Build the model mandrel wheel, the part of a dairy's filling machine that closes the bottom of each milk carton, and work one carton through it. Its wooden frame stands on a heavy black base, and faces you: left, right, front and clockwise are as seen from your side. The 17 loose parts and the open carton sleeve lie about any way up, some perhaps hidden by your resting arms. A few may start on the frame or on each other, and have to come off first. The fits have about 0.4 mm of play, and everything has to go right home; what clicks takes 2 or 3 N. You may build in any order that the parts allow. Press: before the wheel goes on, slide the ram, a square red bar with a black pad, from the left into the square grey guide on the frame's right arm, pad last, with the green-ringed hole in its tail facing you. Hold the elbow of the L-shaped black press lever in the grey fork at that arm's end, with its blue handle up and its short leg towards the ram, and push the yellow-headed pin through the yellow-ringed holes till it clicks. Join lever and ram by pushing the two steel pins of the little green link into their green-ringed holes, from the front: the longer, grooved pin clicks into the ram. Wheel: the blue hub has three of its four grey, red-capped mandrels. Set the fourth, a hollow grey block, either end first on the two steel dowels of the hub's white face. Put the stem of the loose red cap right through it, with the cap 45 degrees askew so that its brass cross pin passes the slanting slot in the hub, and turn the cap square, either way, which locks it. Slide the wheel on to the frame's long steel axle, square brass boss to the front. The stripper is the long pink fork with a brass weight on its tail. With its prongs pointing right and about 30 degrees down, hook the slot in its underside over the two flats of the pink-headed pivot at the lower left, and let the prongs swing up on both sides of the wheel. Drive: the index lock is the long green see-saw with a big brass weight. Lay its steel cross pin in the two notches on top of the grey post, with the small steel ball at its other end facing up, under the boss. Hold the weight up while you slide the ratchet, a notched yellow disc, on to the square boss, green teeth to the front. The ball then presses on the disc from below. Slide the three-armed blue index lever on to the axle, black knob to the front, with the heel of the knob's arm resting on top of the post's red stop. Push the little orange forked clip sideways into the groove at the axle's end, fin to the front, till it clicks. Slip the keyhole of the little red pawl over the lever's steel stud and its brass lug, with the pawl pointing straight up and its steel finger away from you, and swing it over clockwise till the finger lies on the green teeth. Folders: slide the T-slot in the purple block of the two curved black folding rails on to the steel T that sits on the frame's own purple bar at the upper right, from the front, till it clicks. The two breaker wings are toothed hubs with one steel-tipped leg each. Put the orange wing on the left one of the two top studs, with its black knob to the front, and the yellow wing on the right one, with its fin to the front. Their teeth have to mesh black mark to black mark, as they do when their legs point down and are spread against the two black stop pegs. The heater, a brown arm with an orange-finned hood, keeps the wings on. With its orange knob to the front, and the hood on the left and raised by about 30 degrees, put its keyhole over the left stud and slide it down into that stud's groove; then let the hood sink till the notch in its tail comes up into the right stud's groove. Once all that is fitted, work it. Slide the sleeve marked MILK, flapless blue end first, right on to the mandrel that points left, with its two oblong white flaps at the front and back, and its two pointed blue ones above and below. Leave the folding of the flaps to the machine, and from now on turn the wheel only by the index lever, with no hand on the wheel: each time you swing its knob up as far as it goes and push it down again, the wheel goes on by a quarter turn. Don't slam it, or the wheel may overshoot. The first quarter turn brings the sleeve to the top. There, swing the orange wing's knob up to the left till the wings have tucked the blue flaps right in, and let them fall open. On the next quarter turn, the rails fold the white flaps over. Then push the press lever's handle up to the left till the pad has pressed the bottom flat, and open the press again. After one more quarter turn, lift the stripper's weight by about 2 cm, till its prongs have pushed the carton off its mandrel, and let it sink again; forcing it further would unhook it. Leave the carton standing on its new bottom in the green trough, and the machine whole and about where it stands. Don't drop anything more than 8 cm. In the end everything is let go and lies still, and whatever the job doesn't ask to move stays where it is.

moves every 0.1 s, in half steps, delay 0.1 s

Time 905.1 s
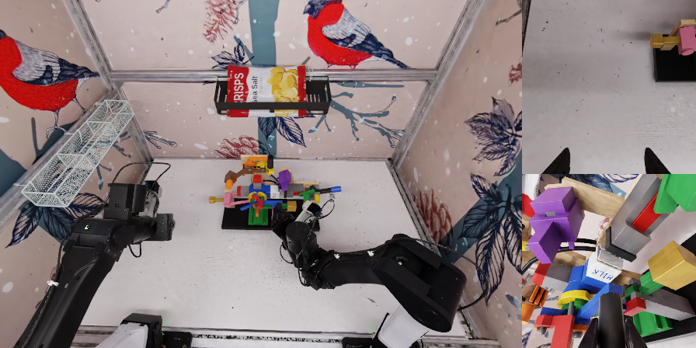C547 R506664371472519594551586497020 L424649348501580560600502497059

R504490502
R504490502
R504490504
R504490504
R500496502500502500512
R498500500500500500512
R500498492500500500519
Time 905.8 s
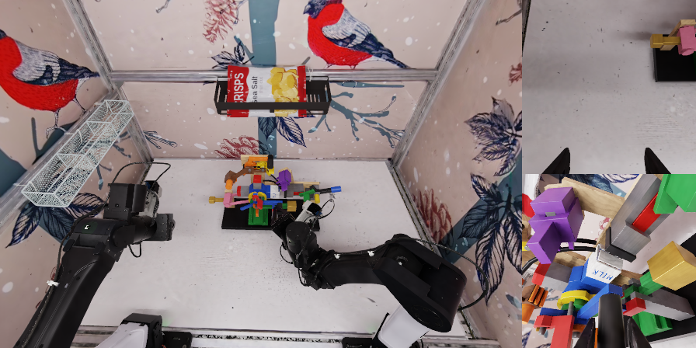C547 R506664371472520594551586497028 L424649348501580560600502497059

R501498486500500500512
R508496468500502500507
R517494451
R539490446498506504500
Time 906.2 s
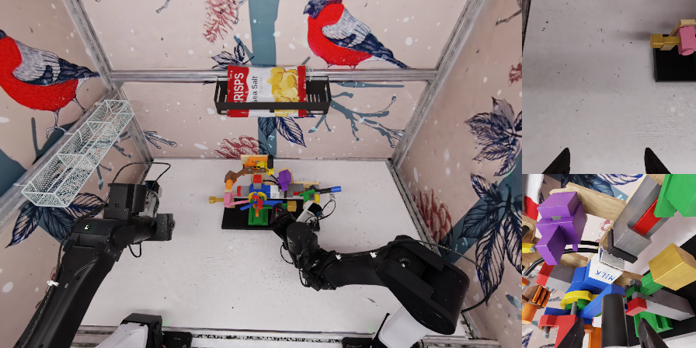C547 R507663369473519594551586498043 L424649348501580560600502497059

R560484455498510508500
R579480478501516512500
R586482493503518514500
R592486505503520516500
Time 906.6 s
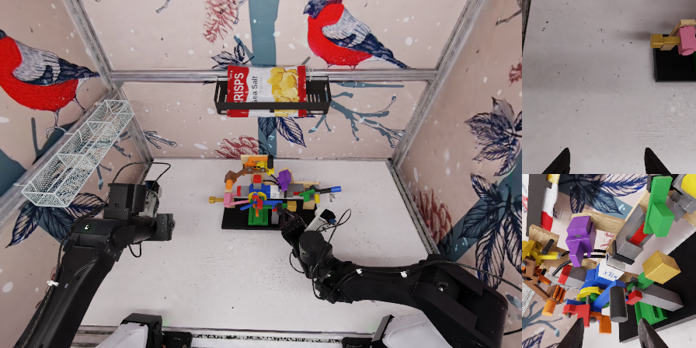C547 R514657363475515596546589499043 L424649348501580560600502497059

R568496504501514512500
R564494507505512514500
R565494511507512516500
R575496514509514518500
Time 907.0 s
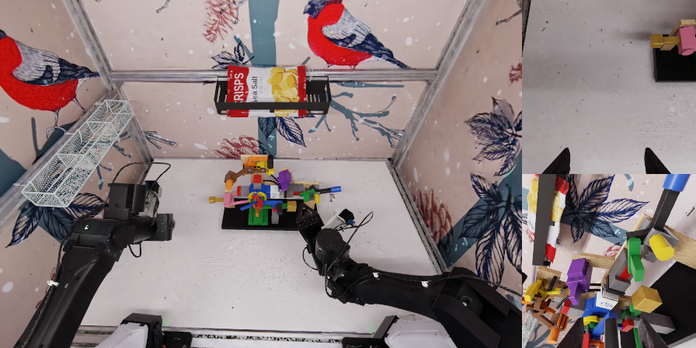C547 R527654365485511598541591496043 L424649348501580560600502497059

R575498518511512519500
R573500522513510519500
R555504517511506515500
R547510516511504511500
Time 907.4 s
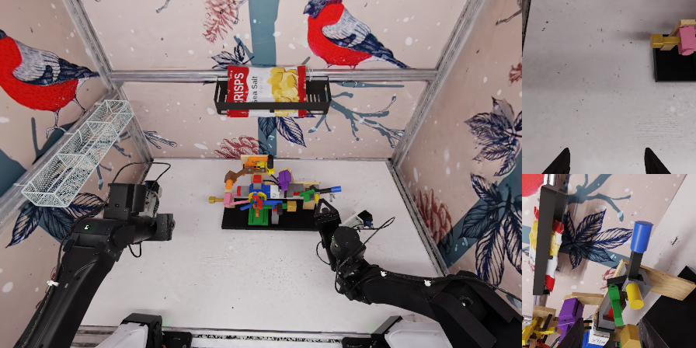C547 R542654369497506600534594496043 L424649348501580560600502497059

R541512512509502510500
R543512512509504510500
R533510512506502508500
R521508515504498508500
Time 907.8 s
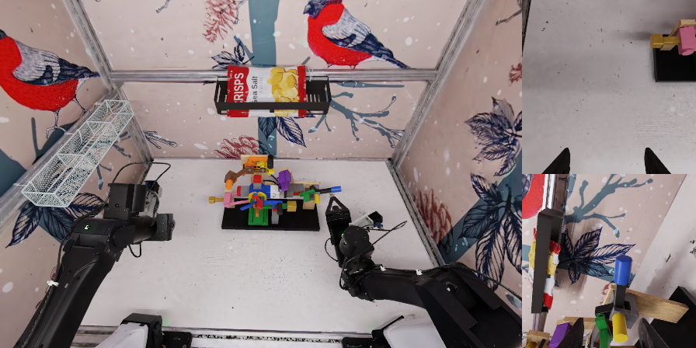C547 R551656372502502600531595497043 L424649348501580560600502497059

R515510515502498506500
R511508515
R505506514502496504500
R501502516504496504500
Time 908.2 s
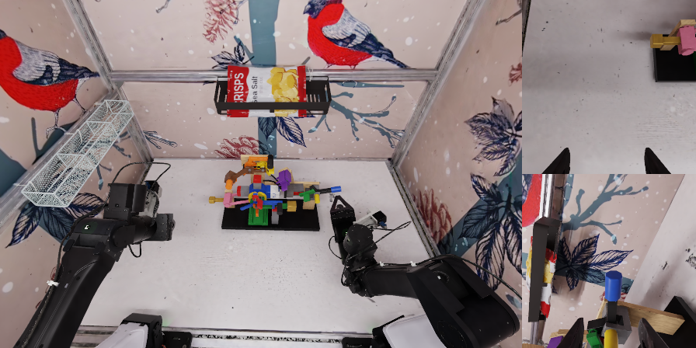C547 R555658374505502600530595496043 L424649348501580560600502497059

R497498518504498504500
R497496520
R499494520
R499494514
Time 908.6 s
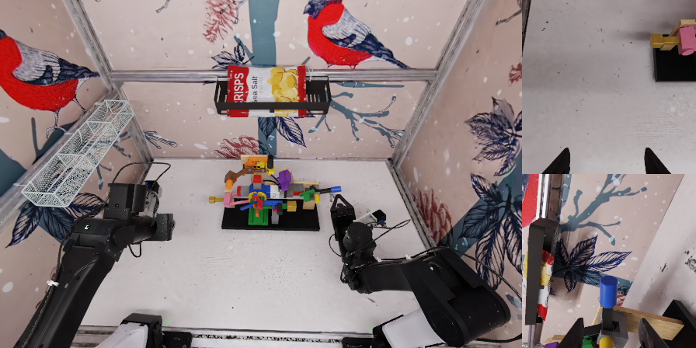C547 R556659376505502600530595496043 L424649348501580560600502497059

R494498508
R492496504
R494496504
R492498504
R492498504
R494498504
R494498504
R494498504
R494498504
R494498504
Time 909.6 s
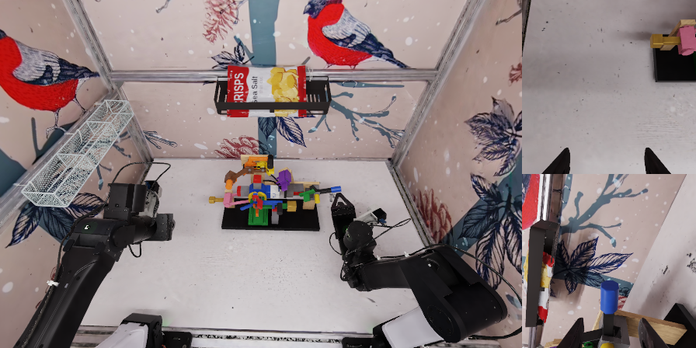C547 R556658377505502600529596497043 L424649348501580560600502497059

R494498504
R496498502
hold
hold
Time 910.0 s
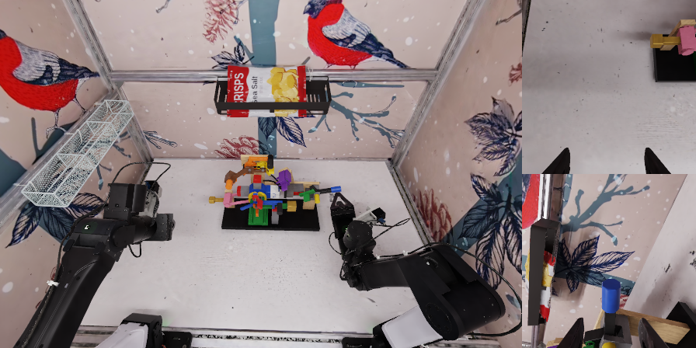C547 R556658377504501600529596498043 L424649348501580560600502497059

hold
R498500508
R497500516
R497500528500498502500
R500500532
R499502528
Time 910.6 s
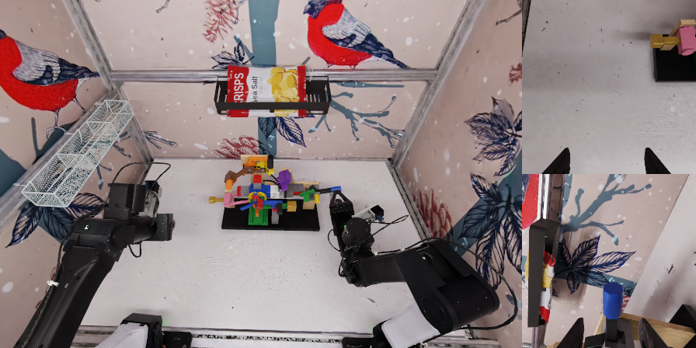C547 R555658380504501600528596498043 L424649348501580560600502497059

R497504524498498502493
R497504520498498500493
R501504520498500500495
R501508516
